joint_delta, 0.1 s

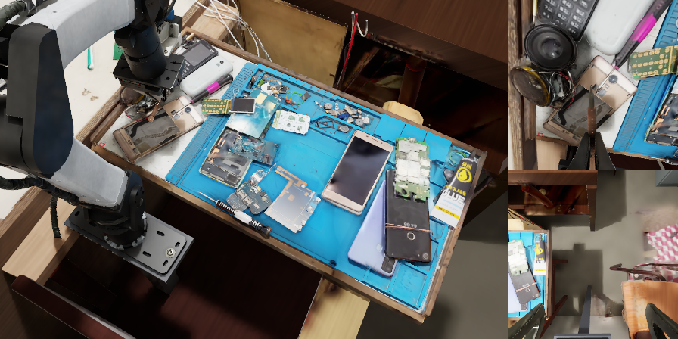R joints -13 76 98 -84 -6 -11, 271 -352 308, 49 0 -87, 0 -100 0, 93. L joints 16 77 52 -61 -1 3, 218 374 83, 7 3 -100, 22 -98 -2, 7. Camera -122 -2 709, 41 23 -88, 48 -88 0

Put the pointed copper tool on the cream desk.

L681555567489518604493
